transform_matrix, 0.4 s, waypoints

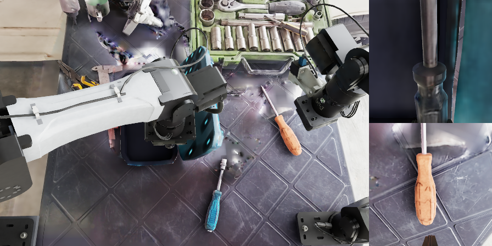R 226 -311 101, -1 0 -100, 32 -95 0, 0. L 200 -4 64, -1 0 -100, 2 -100 0, 21. Camera -2 0 704, 35 -6 -94, -2 -100 5
right matrix: 0.946 0.325 -0.012 0.226 0.325 -0.946 -0.002 -0.311 -0.012 -0.002 -1.000 0.101; gripper: 0.000
left matrix: 1.000 0.024 -0.010 0.200 0.024 -1.000 0.004 -0.004 -0.010 -0.005 -1.000 0.064; gripper: 0.021

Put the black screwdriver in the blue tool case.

right matrix: 0.945 0.326 -0.012 0.226 0.326 -0.945 -0.002 -0.311 -0.012 -0.002 -1.000 0.101
left matrix: 1.000 0.022 -0.004 0.200 0.022 -1.000 0.006 0.003 -0.004 -0.006 -1.000 0.051; gripper: 0.000
